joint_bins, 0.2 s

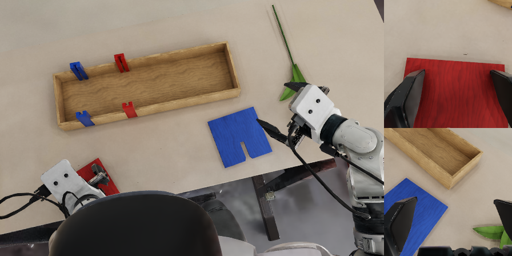R joints 9 -49 -25 -22 24 25 51, 268 -216 94, 65 54 -53, 71 -68 18, 81. L joints 10 17 -15 -52 -68 47 89, 195 173 13, 60 34 -72, 50 -87 0, 65. Camera 70 -32 682, 28 -4 -96, -14 -99 0

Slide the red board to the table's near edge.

128 128 128 128 128 128 128 255 130 128 126 127 131 127 127 206
